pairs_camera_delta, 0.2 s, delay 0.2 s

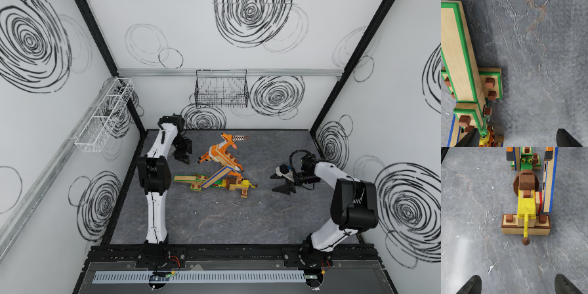R 251 172 855, -87 26 42, 9 -75 65, 63. L -166 54 943, 25 65 72, 11 -76 64, 65. Camera 886, 1 -64 -77

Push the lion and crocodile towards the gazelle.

R: position x=+0 y=+0 z=-3 rotation rx=+0.0 ry=-0.2 rz=+0.2 grip=+2 | L: position x=-7 y=+5 z=-1 rotation rx=-1.5 ry=-0.6 rz=+1.3 grip=+1
